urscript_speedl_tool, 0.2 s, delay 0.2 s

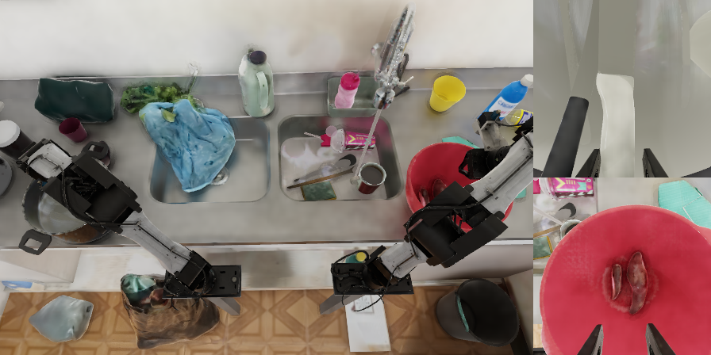R 483 674 374, -1 93 36, 100 1 -1, 37. L -500 836 366, 4 100 0, 10 0 99, 37. Camera 1037, -1 89 47, 100 2 0

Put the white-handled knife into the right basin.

speedl(in_tool([0.000, 0.000, 0.000, 0.00, 0.00, 0.00]), a=5) # right
rq_move(157) # right
speedl(in_tool([0.004, -0.001, 0.001, -0.01, 0.03, 0.00]), a=5) # left
rq_move(158) # left
